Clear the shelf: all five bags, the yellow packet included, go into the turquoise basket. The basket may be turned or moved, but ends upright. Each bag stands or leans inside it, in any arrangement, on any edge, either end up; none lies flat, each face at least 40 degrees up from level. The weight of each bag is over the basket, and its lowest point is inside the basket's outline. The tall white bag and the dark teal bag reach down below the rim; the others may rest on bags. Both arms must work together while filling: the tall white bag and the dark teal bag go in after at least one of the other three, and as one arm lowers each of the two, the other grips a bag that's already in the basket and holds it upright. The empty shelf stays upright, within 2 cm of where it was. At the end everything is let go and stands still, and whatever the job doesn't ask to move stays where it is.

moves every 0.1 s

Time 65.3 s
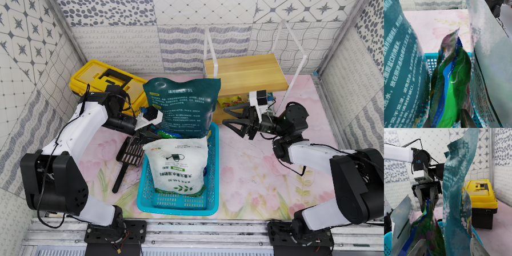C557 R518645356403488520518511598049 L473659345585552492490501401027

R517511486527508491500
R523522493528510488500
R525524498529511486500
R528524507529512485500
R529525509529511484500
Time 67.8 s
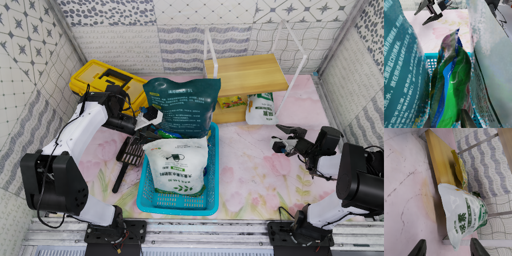C557 R574691370442531575517414549049 L473659345585552492490501401027

R517495509516501485500
R515494509514501487500
R513492508513501488500
R510492507512501490500
R510491507512500491500
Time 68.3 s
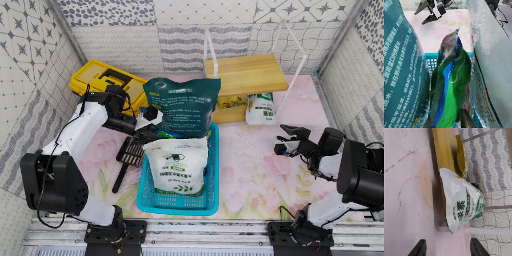C557 R579692371448532579509410543049 L473659345585552492490501401027

R510492507511500492500
R510493507511500492500
R508491507511500492500
R506490506510500493500
R504488505509499494500
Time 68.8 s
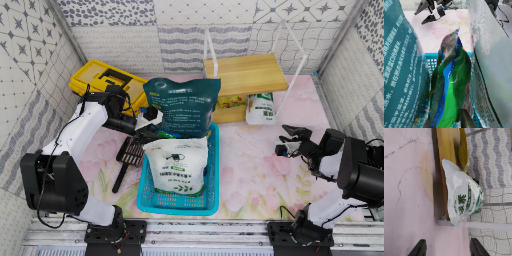C557 R581694372450533580505409540049 L473659345585552492490501401027

R503488505509499495500
R502488504508499496500
R502488504508499496500
R502490504507499497500
R501492503506499498500
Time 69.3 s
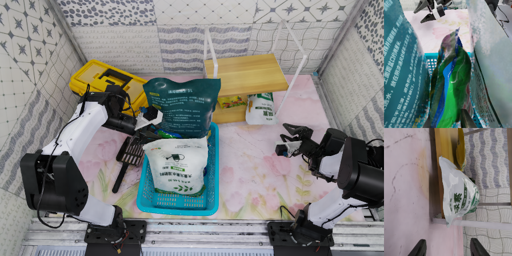C557 R582692373451530582502407536049 L473659345585552492490501401027

R500494502504499499500
R499497500
R498500499
R498501499
R498502498
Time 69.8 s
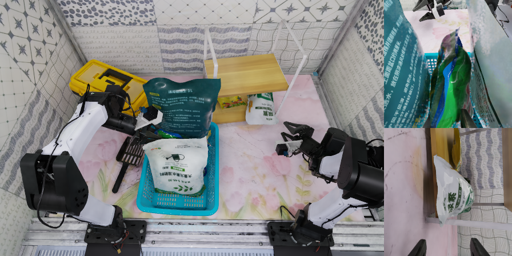C557 R582690373451528583501405533049 L473659345585552492490501401027

R499502499
R499502499
hold
hold
R497504504
R494507508
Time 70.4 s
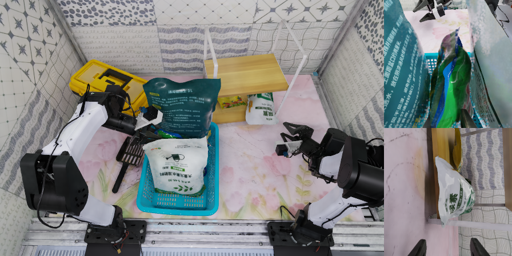C557 R582692373450529582501406534049 L473659345585552492490501401027

R488512518501501500500
R484513527503503499500
R489506526504504498500
R494497530506505498500
R497491531507505498500
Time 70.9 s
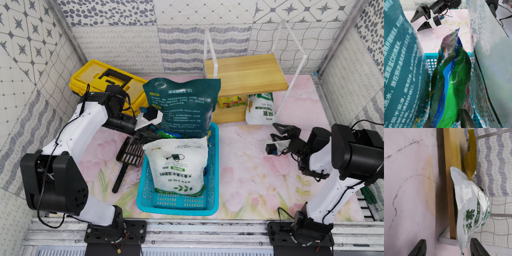C557 R575699379449530581501407536049 L473659345585552492490501401027

R496494531506505499500
R494497525504504499500
R495496521503504499500
R497495520503504499500
R498495518503504500500
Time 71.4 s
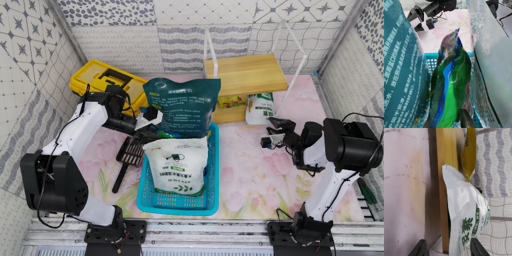C557 R572699386451529582500406533049 L473659345585552492490501401027

R498497516502503500500
R500496513502503500500
R499495514502503500500
R498496514502503500500
R497497513
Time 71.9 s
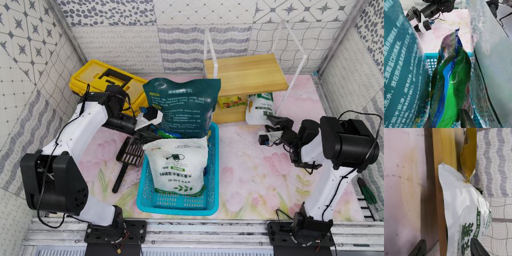C557 R571700389451529582501406533049 L473659345585552492490501401027

R499496511
R501495509
R502495508
R501495507
R501495507
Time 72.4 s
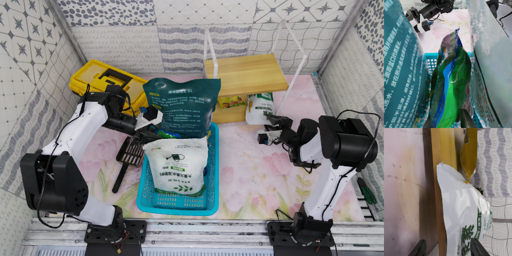C557 R571700390452528583501406533049 L473659345585552492490501401027

R501495506
R501497504
R501499502
hold
hold
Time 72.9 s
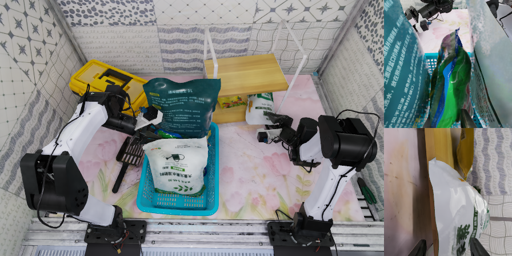C557 R571699391453527584502405532049 L473659345585552492490501401026

hold
hold
R499500500500499500460
R499500500500499500460
R499500500500499500469
R499506497497500500484
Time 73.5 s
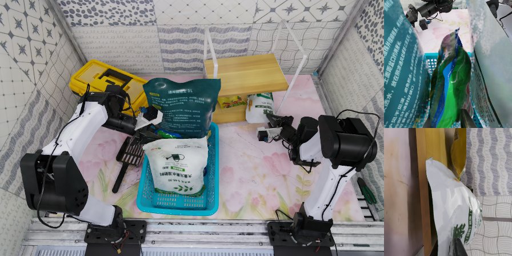C557 R572697392453524585501404528015 L473659345585552492490501401026

R499509496495500501486
R499511495494500501487
R499512495494500501487
R499511495494500501487
R499510496494500501490
R499510495494500501490
R500510496494500501490
R500510496495500501490
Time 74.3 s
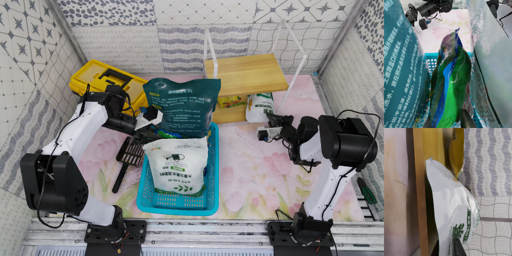C557 R572696393453523585500404526014 L473659345585552492490501401026

R499508493495500501490
R499506491496500501490
R499501484498500501490
R498496477500500501490
R498485476503500501490
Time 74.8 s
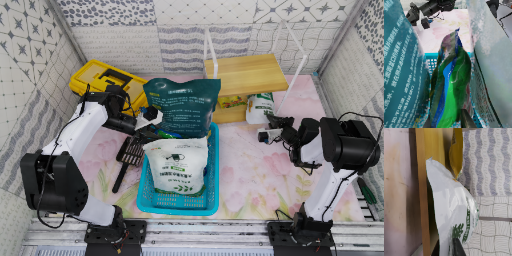C557 R571695389454524585500404527013 L473659345585552492490501401026

R499475479507500501490
R498464485511499501490
R498453491516498501490
R493450491517494502490
R490448489518490502491
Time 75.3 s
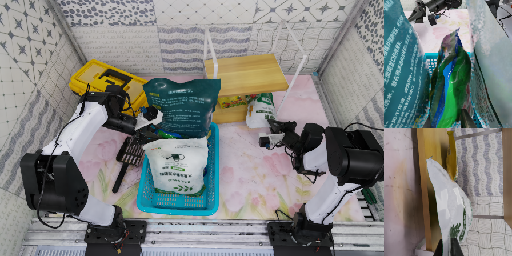C557 R570691382453524585502404528009 L473659345585552492490501401026

R486448478517486505492
R484447467516483507492
R484448469517483507492
R484447467516483508492
R486446465517483508492
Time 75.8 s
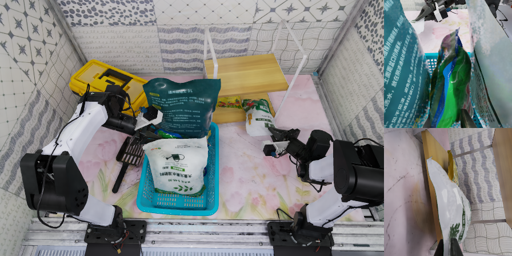C557 R567688370443523579512408536008 L473659345585552492490501401026

R487445459516483509492
R488446470519484506492
R489444471520485506493
R490439471523485505493
R492436465524485505493
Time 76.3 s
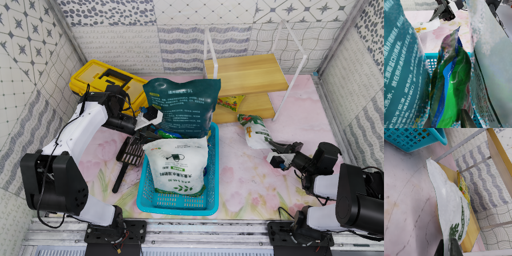C557 R564688356434522572527417550008 L473659345585552492490501401026

R490430463523483507493
R489426463521482509493
R488425465517482509493
R487428466512482509493
R488428470507484509493
